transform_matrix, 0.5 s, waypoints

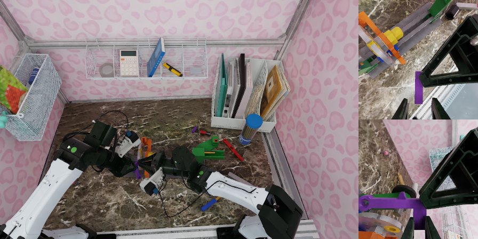R 232 79 250, 27 94 -21, 29 13 95, 15. L 217 110 260, 12 -49 -86, -68 -68 29, 29. Camera -88 -45 979, 57 -3 -82, -5 -100 0
right matrix: -0.919 0.290 0.266 0.232 0.312 0.125 0.942 0.079 0.240 0.949 -0.206 0.250; gripper: 0.015
left matrix: 0.727 -0.676 0.121 0.217 -0.549 -0.677 -0.490 0.110 0.413 0.290 -0.863 0.260; gripper: 0.029

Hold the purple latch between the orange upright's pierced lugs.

right gripper: 0.000
left matrix: 0.729 -0.672 0.130 0.219 -0.544 -0.683 -0.487 0.106 0.416 0.285 -0.864 0.251
